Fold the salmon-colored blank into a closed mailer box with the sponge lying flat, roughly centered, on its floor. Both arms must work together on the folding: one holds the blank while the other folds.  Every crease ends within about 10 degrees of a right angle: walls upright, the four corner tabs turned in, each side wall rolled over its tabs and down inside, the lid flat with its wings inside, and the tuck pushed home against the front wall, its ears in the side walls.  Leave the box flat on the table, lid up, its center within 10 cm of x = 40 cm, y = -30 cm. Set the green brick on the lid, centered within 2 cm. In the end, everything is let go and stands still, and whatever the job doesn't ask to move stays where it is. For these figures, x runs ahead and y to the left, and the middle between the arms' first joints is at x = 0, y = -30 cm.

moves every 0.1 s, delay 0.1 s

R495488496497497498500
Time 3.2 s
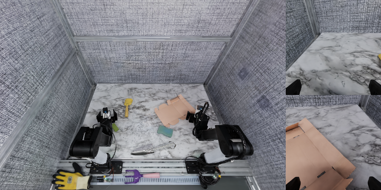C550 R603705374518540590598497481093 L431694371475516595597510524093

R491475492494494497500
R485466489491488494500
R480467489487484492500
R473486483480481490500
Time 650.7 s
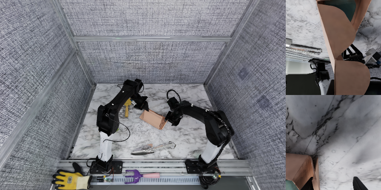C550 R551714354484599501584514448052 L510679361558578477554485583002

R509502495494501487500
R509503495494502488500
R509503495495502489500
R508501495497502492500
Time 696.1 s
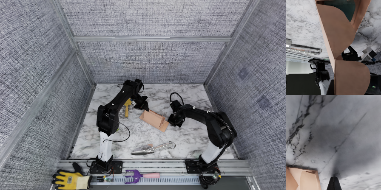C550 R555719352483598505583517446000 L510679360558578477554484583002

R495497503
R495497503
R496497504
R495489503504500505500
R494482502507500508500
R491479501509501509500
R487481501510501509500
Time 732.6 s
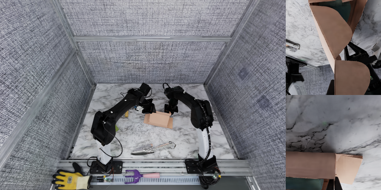C550 R551711367489597477598506480001 L522680358561579499521485597002

R500501513
R499501511
R499502510
R499501510
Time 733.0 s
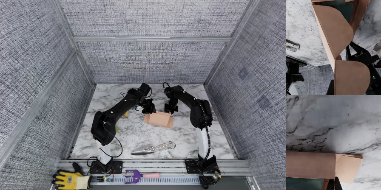C550 R551711368490597476598506481001 L522680358561579499521485597002

R499501510
R499501510
R499501510
R499502509503499501500
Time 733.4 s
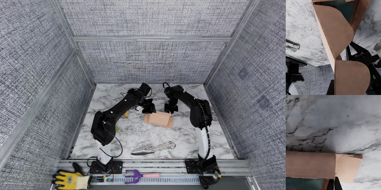C550 R551711369490597476598506481001 L522680359561579499521485597002

R499502508503499501500
R499502507503500501500
R498501506
R498501506
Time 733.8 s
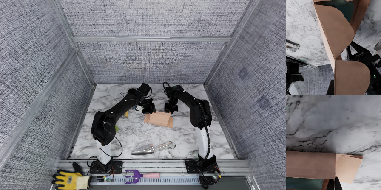C550 R551711369490597477598506481001 L522680359562579499521485597002

R498501506
R499501506
R498501505
R498501505
R498501505
R498501505
R498501505
R498501505
R499501504
R499501504
R498501504
R498501504
R499501504
R498501504
R499501504
R498501504 L499501496
R498501504 L498501492
R499501504 L498502489
R499501504 L497502487
R498501504 L497502485
R499501503 L497503485
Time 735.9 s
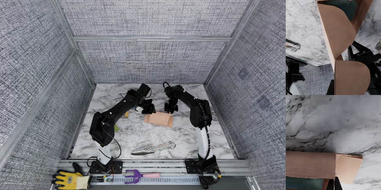C550 R551711369489597477598506481001 L521679357562578499521484596002

R499501503 L498503488
R499501503 L499504491
R499501503501500501514 L500504495
R499501503501500501510 L500504495
